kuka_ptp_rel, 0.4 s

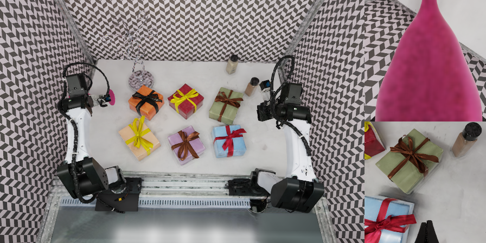R joints -9 63 63 -55 -16 -22, 283 -301 232, 57 18 -80, 31 -95 0, 0. L joints 17 71 66 -45 -22 94, 296 461 242, 45 53 -72, -78 -17 -61, 81. Camera -184 20 1004, 46 0 -89, 1 -100 0

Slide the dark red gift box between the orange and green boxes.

R: PTP_REL {A1 0.12, A2 -0.04, A3 0.03, A4 -0.08, A5 -0.09, A6 -0.10}
L: PTP_REL {A1 -5.25, A2 2.31, A3 -3.99, A4 1.18, A5 -15.32, A6 4.04}
L: GRIP(76.4)
